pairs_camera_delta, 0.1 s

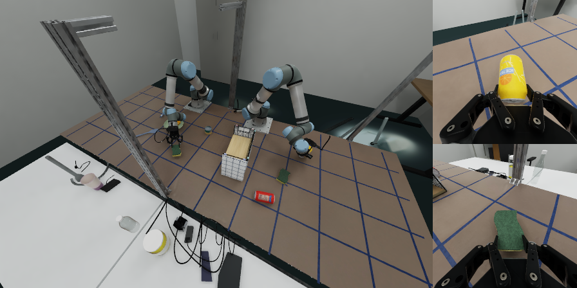R -344 26 1209, 10 99 5, -99 10 -10, 57. L 697 74 1144, 54 16 83, 63 58 -52, 67. Camera 955, 1 -67 -74

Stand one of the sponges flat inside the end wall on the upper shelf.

R: position x=+0 y=-4 z=-4 rotation rx=+0.0 ry=+0.0 rz=-0.1 grip=-41 | L: position x=+0 y=+0 z=+0 grip=-40
